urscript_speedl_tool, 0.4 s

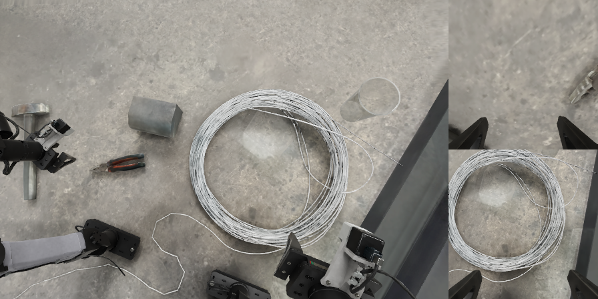R 152 400 -131, 18 87 45, 93 0 -37, 92. L -565 650 81, 5 99 9, 78 2 -63, 77. Camera 727, -4 99 13, 100 4 0

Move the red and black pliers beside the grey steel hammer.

speedl(in_tool([0.000, 0.000, 0.000, 0.00, 0.00, 0.00]), a=5) # right
rq_move(0) # right
speedl(in_tool([0.045, 0.087, 0.002, -0.06, -0.06, 0.41]), a=5) # left
rq_move(38) # left
